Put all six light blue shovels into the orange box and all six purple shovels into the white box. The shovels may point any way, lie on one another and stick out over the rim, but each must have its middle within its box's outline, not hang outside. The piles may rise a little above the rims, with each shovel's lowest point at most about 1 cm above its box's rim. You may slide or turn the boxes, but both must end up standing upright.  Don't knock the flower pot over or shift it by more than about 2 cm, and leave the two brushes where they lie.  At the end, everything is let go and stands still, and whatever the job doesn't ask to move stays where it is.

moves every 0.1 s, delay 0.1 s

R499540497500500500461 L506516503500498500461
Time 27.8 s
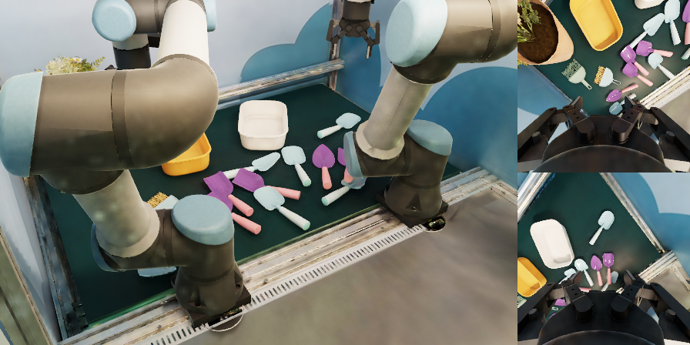C536 R567634563501600497598499478085 L432636484500600498598500481085

R498580494500499500461 L512532505500497500461
R494593485500498500461 L530546512500492500461
R490594475500497500490 L547556517500487500490
R486584463500495500476 L569561521500481500469
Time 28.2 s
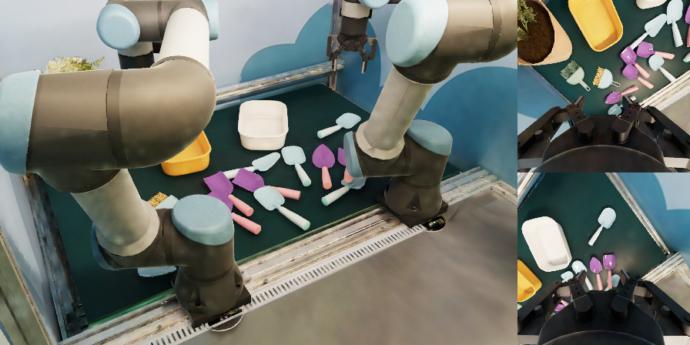C536 R566647562501600498598499479062 L435642485500600498599500484069

R482575454500494500491 L586563524500477500484
R480570448500493500500 L599564520500473500500
R478567444500492501500 L607564516500471500500
R478566442501492501500 L610564507500470500500
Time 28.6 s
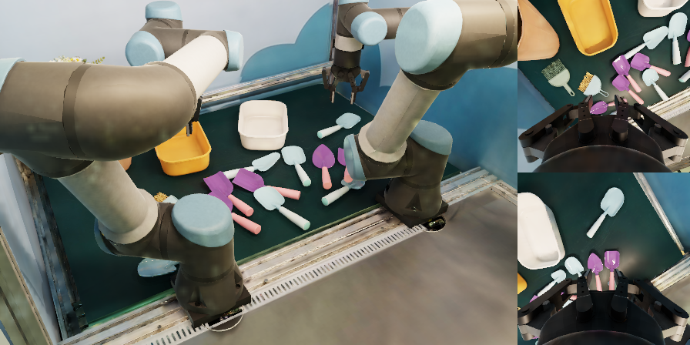C536 R563664554501600498598499483046 L450654491500600499600500499046

R477565441501492501500 L612565499500469500500
R477565441501492501500 L612565489500469500500
R477564441500492500500 L611565481500469500500
R480561445500493500500 L610565471500469500500
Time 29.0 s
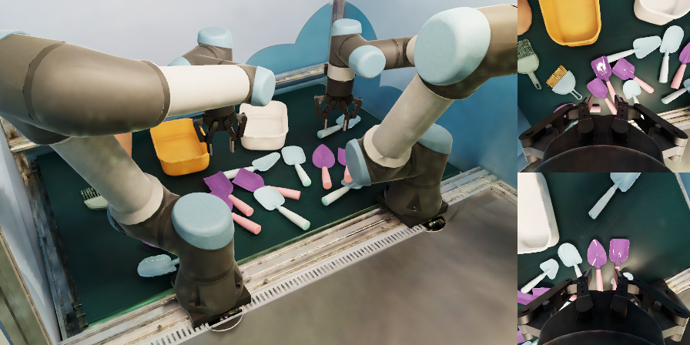C536 R556681539500600500599500490046 L480671494500600500596500527046

R482557449500494500500 L609565463500469501500
R486546459500495500500 L599561459500471501500
R490536468500496500500 L589557456500474501500
R494524478 L569546462500479501500
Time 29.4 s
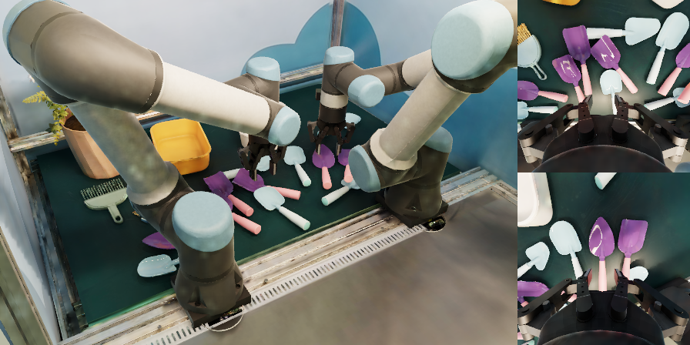C536 R552694528500600500600500495046 L507686487500600500586500550046

R497515486 L551537468500484501500
R499509491 L532525477500490501500
R500506494 L518516485499494501500
R501504496 L508509491
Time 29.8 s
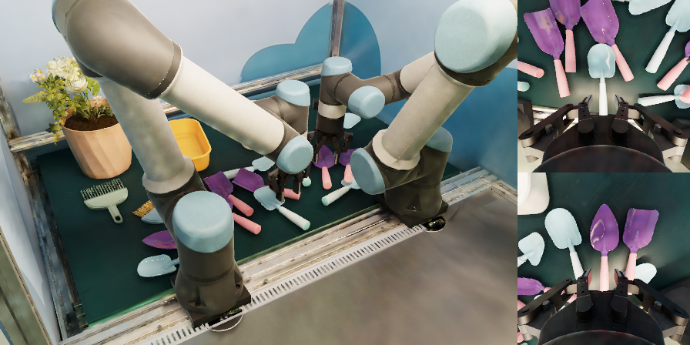C536 R550698524500600500600500497046 L521694480500600500578500562046

R501502498 L502505495
L500504497
L499503498
R501499501 L499503498
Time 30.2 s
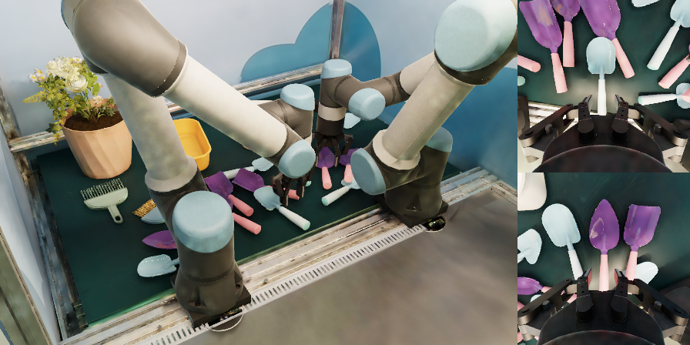C536 R550700523500600500600500497046 L523696478500600500577500564046

R501499501 L499502499
R500498501
R500499501
hold
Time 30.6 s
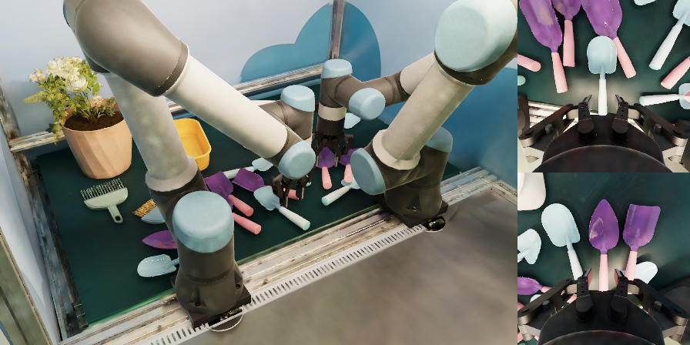C536 R551700523500600500600500497046 L523696478499600499577501564046

R499499502
R499499502
hold
hold
hold
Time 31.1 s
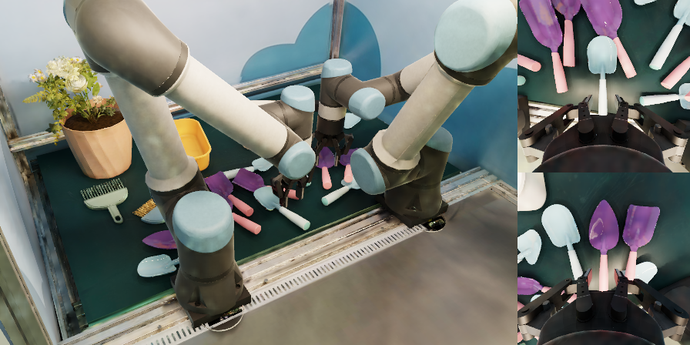C536 R551699523500600500600500497046 L523697478499600499577501564046

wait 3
R500506500 L499505500
R500512500 L498510499501499499500
R500521499 L497521499
R501529498 L497530498
R501530498 L498533499
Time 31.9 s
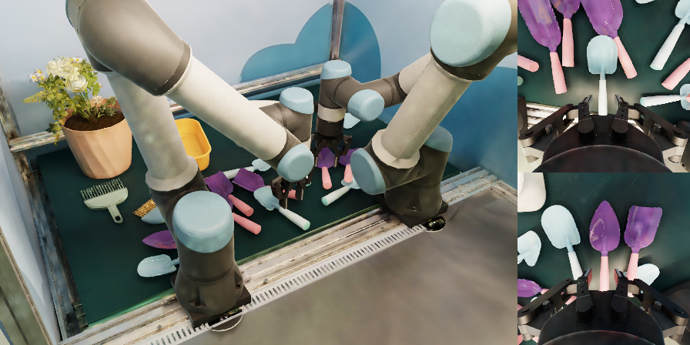C536 R550701524500600500600500497046 L523698478500600500577500564046

R501529497 L498534499
R501520497499500500460 L499530499
R502511497499500500460 L499525499
R502505497499500500460 L499516499500500501460
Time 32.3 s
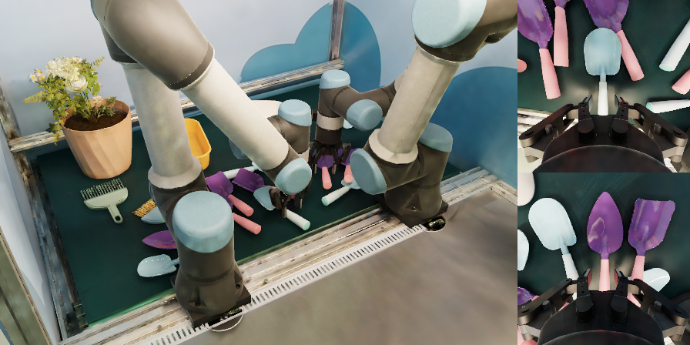C536 R550708524500600500600500497046 L522706478501600500576499565046

R502502497 L499508499500500501460
R501501497500500500469 L499503499500500501460
R502499497500500500481
R501500497500500500481 L499501499500500500462
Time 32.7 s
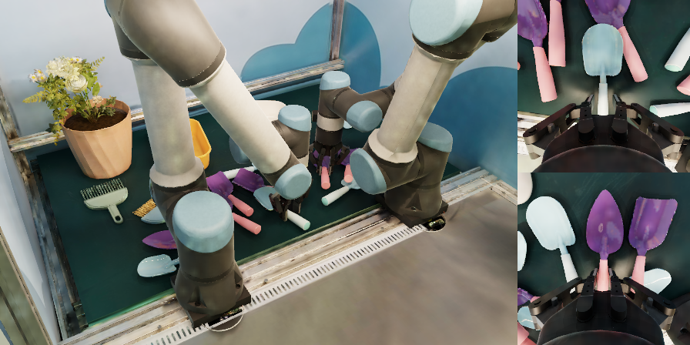C536 R550708524500600500600500497019 L522709478500600500576500565038

R502500497499500500481 L499500499500500500477
R502501497 L499500499500500500480
R502501497 L500500499500500500480
R501501497 L500500499500500500480
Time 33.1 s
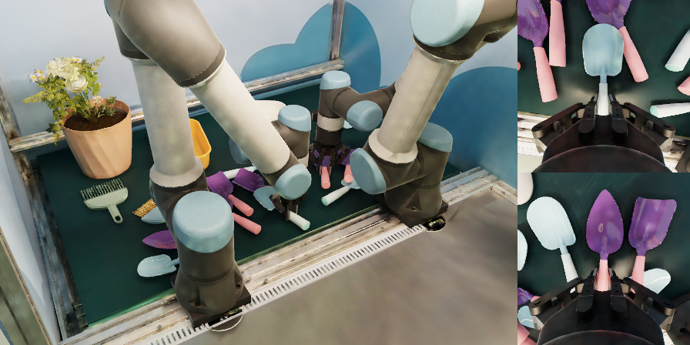C536 R550708524499600500600501497019 L522709478500600500576500565020

R501501497
R501501497
R501501498
hold
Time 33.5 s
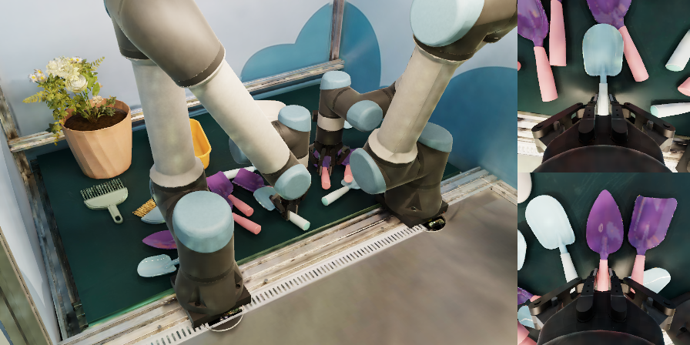C536 R551708524500600499600500497019 L522709477500600500576500565020

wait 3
R500493500 L500494500
R500487500 L500488500
R495469505 L495469504
R489452511 L491453508500501500490
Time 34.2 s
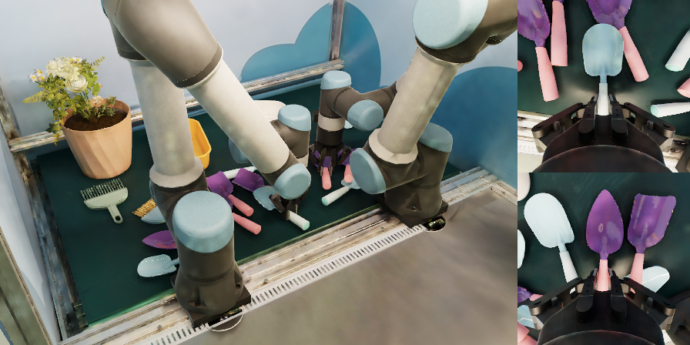C536 R551707523500600499600500497019 L522708477500600500576500565020

R475441527 L477441519500503500490
R462434539 L464434529500505500490
R444444557 L446443542500507500490
R429455571501499500490 L432454552500509500490
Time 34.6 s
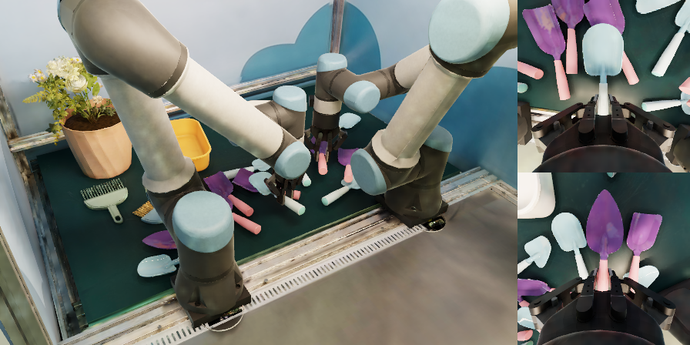C536 R546695528500600499600500497019 L517696481500600500578500563020

R418471582 L421469560500510500490
R411483588 L415481565500511500490
R408492592501498499490 L411489568500511500490
R406497593 L409495569500511500490
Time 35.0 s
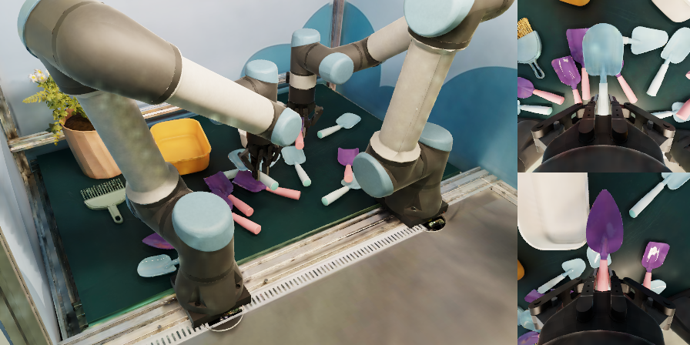C536 R529686546500600499600500498019 L500687494499600500582500557020

R413502587 L408498569500511500490
R420505579 L408499570500511500490
R437514562 L408500570500511500490
R451521548 L408500570500512500490
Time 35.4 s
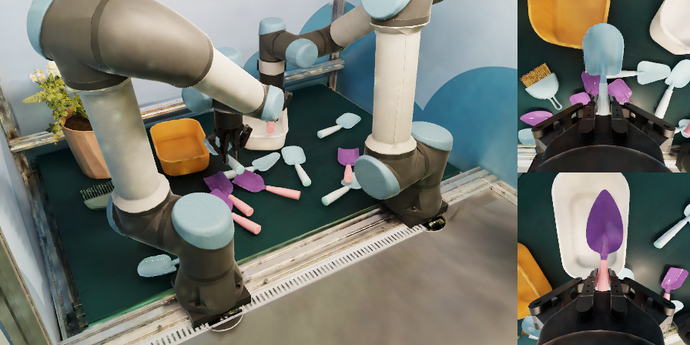C536 R508686567501600499600499499019 L478686510499600500587501549020

R468530531 L408500570500512500490
R480537519 L407501570500512500490
R488539511 L414504565500511500490
R493539506 L421507559500509500490
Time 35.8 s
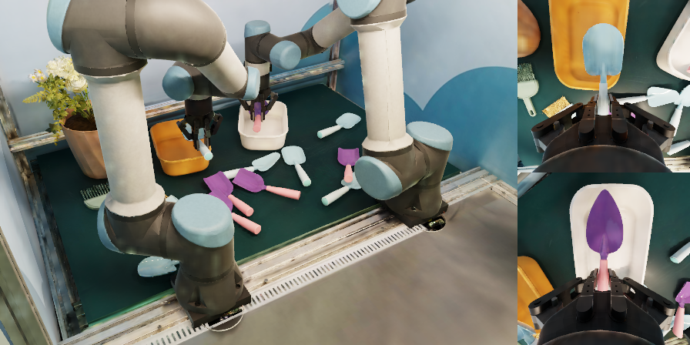C536 R499693575501600499600499499019 L457686527499600500592501540020

R496533503 L438516546500507500490
R497527501 L452524535500505500490
R498519501 L469534523500504500490
R499513500 L481542514
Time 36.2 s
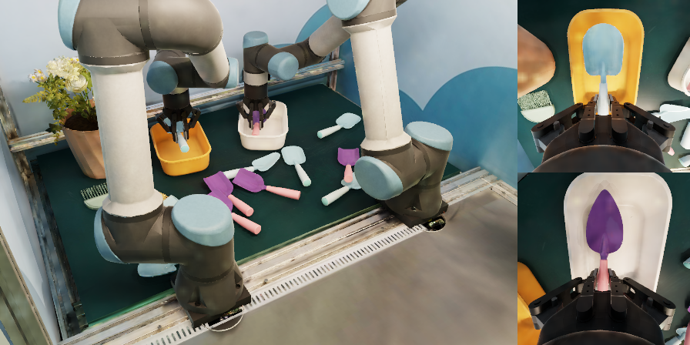C536 R498701576501600500600499499019 L441689539499600500594501534020

R499508500500499500519 L489545508
R499504500500499500519 L494546504
R499496500500500500519 L496539502
R499489500500500500519 L498533500
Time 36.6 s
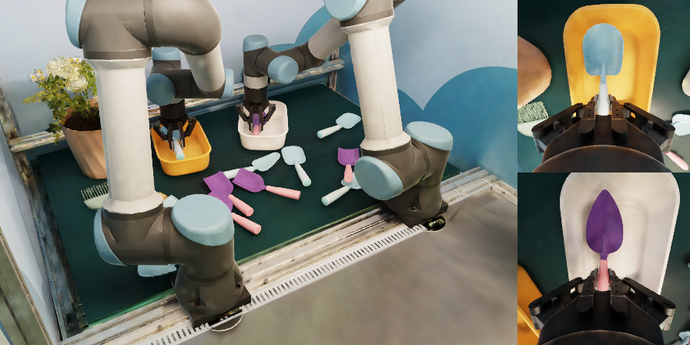C536 R498703576501600500600499499022 L438698541499600500595500532020

R500473493500497500521 L498523500
R502458487501493500507 L498516499
R506455468501484500508 L498510499500500500518
R510457450501475501507 L498505499500500500518
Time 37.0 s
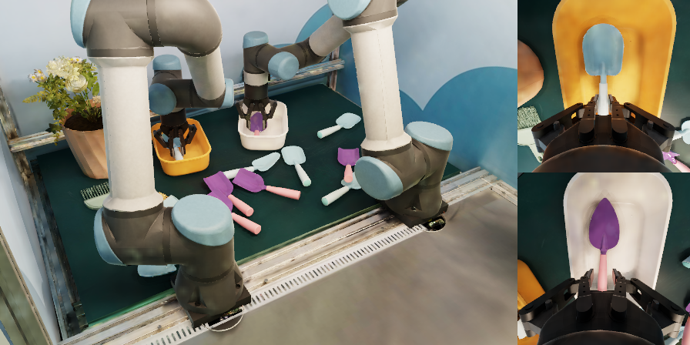C536 R499698575501600499600499502042 L438704542499600500595500532020

R516468425501464501500 L499497499500500500518
R521479405500455500500 L499490500499500500518
R524488391500448500500 L499473499499499500526
R527494382500443500500 L499456500500499500511
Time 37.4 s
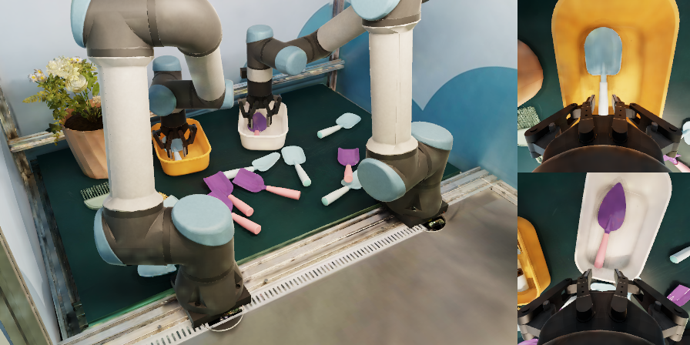C536 R502690559501600500596499528045 L438704541499600500595500532036

R528500378500441500500 L502450492500494501508
R529505376500440501500 L506449484501490502508
R527515385501445501500 L513461465501479505500
R525523395501450501500 L520473448501469507500
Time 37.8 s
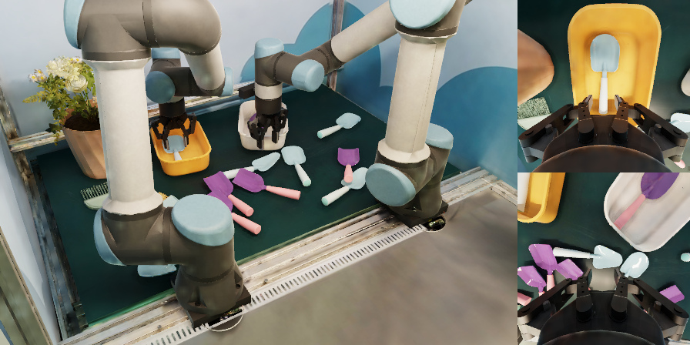C536 R508690530501600500572499569045 L438694539499600500593501536046

R520524418501461501500 L527484429500459509500
R515522438500470501500 L532491414500450511500
R510515460500480500500 L536496404498445512500
R506509477500488500500 L538498398497442513500
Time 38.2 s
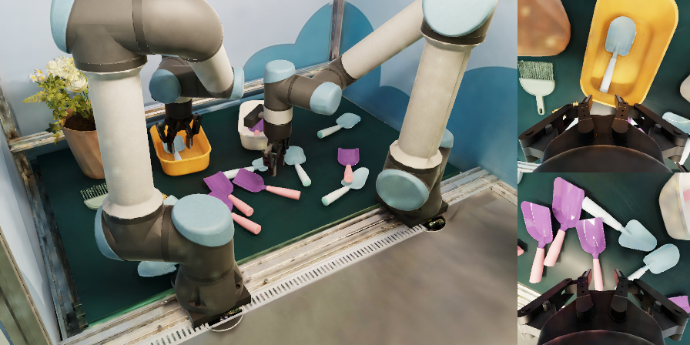C536 R514696509500600500544500590045 L444689524492600498577507563046

R502504488500494500500 L538499395495441512500
R501502494500497500500 L538499394494440512500
R500500497 L538503394492440511500
L539506394491441510500
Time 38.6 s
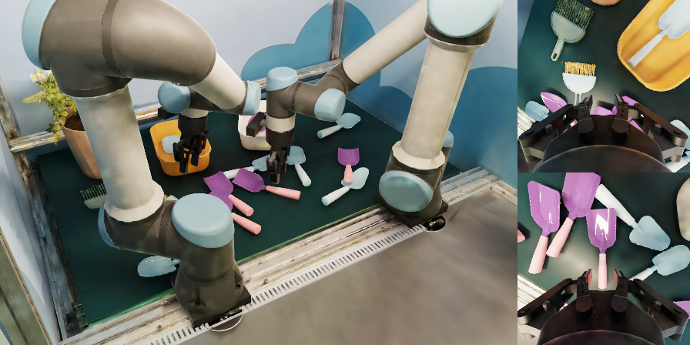C536 R515697505501600500537500593045 L454689500486598488538516591046

L536515402491446508500
L533522410491450507500
L526523429492461505500
L520522446494470504500
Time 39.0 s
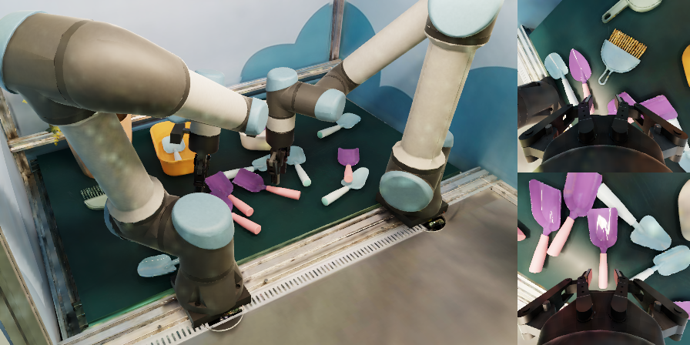C536 R515697504501600500536500593045 L463692476488596475492524597046

L513516465496481502500
L507510479498489501500
L504505489499494501500
L502502495
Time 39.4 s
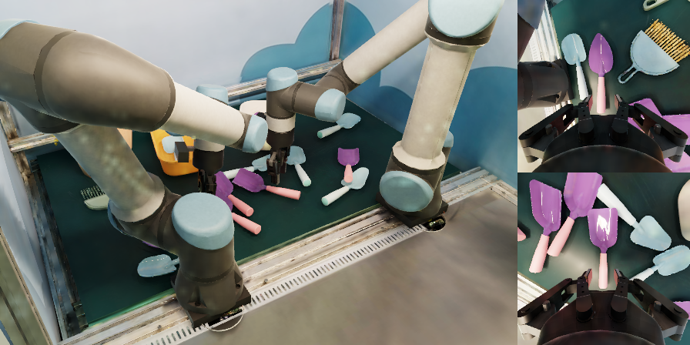C536 R515697504501600500536500593045 L467696466491595469473528592046

L501501498
hold
hold
hold
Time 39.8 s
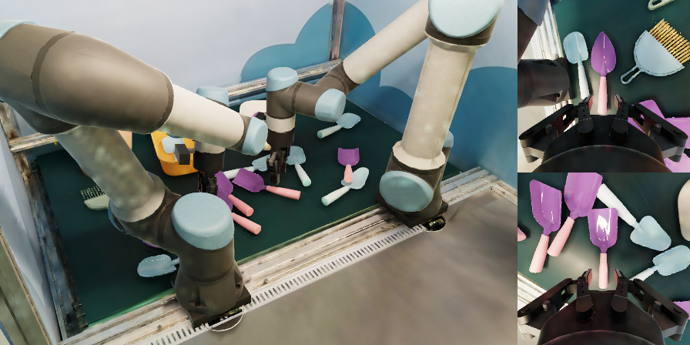C536 R515697504501600500536500593045 L467696465491595469471528592046

hold
R501508500 L504501500502501504500
R503515500 L508502499503502508500
R503527499 L511509496506503515500
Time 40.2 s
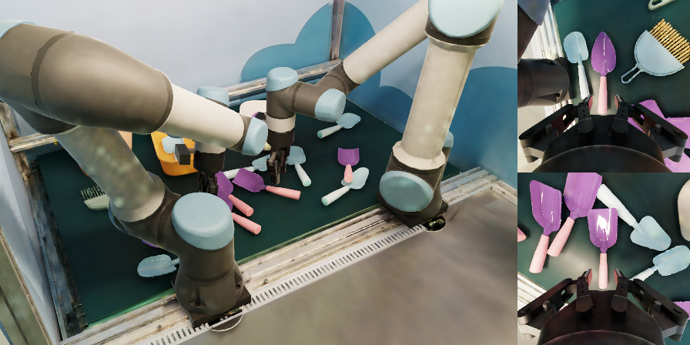C536 R515697504501600500536500593045 L467697465491595469471528592046

R504536499 L513517494508504521500
R503538499 L508525492507503518500
R503536499 L502532492506502514500
R503525499500500500460 L497531492504501508500
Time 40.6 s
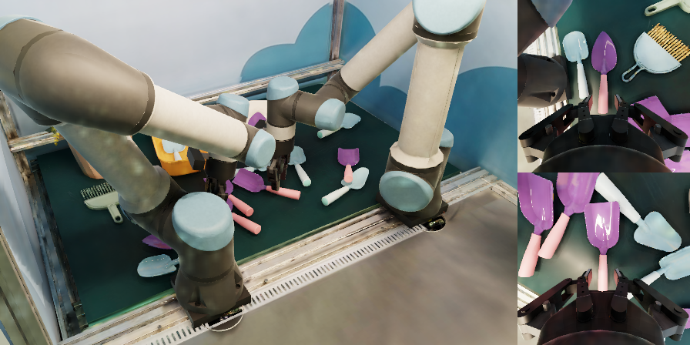C536 R515704504500600500537500593045 L470700463477594474470519593046

R503514499500500500460 L494529493502501504500
R502507499500500500460 L495519495501501502460
R502504499 L497510498501501501460
R502503499500500500469 L498505499500500501460
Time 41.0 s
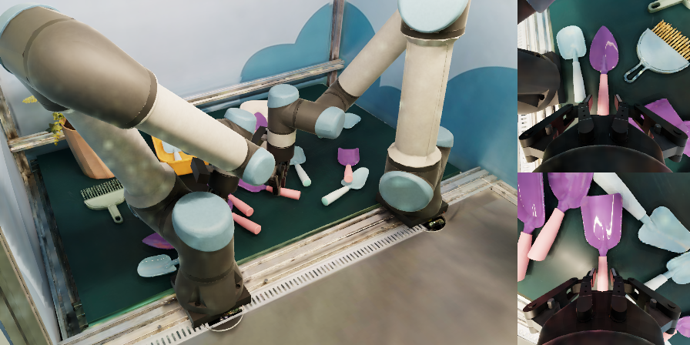C536 R515708504500600501537500593025 L470707462472593477470515594046

R502502499500500500480
R502502499500500500480 L499501500500500501462
R502502499500500499480 L499500500500500501477
R502502499 L499500500500500500478
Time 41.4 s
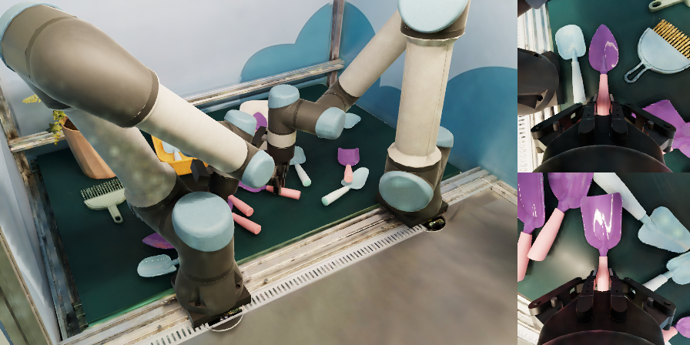C536 R515709504499600501537500593020 L469707461472593477470514594021

R502502499 L499500500500500500478
R502502499 L499500500500500500478
R502502499
R502496499
R502490499
R502471505499496499490
R500454511500492500490
R498442529500481500490
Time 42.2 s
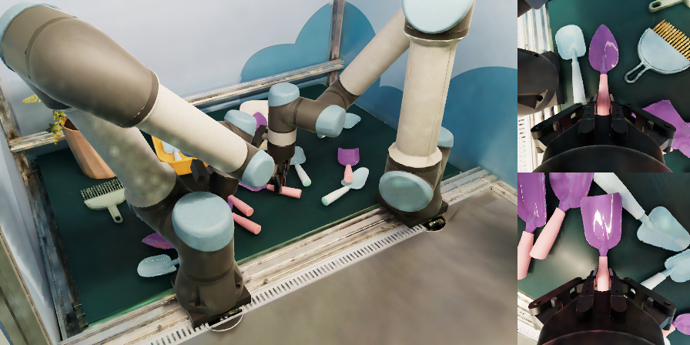C536 R516707504500600501537499593020 L469707461472593477470514594021

R497435544500472500490
R495445566500459500490
R494456583500448500490
R493471596500440500490
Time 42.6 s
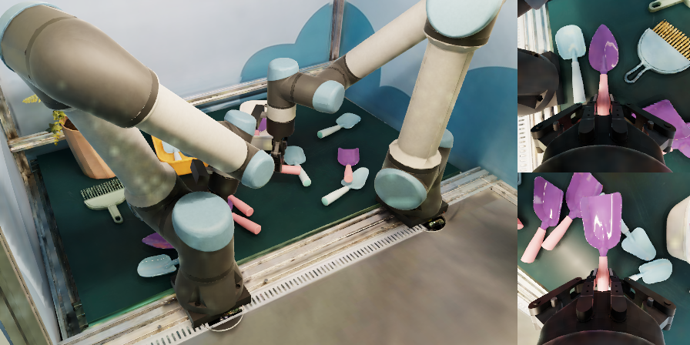C536 R515693514500600500516500599020 L469707461472593477470514594021

R492483605500435500490
R492491609500433499490
R492496613500431499490
R492498615500430499490
